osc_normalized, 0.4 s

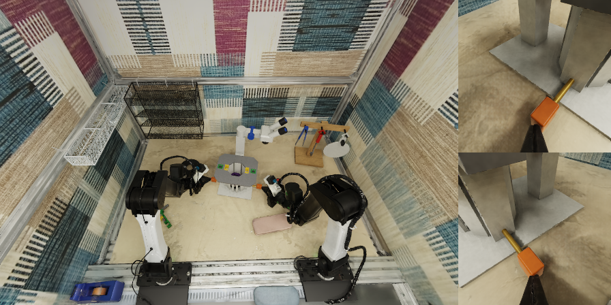R 347 -120 30, 69 58 -43, 64 -77 1, 0. L 410 156 29, 43 -80 -43, -88 -47 1, 0. Camera -112 56 884, 63 -1 -77, -3 -100 -1

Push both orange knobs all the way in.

[0.013, 0.066, -0.003, 0.003, -0.005, -0.001, 1.00, -0.013, -0.067, 0.002, 0.000, 0.000, 0.000, 1.00]
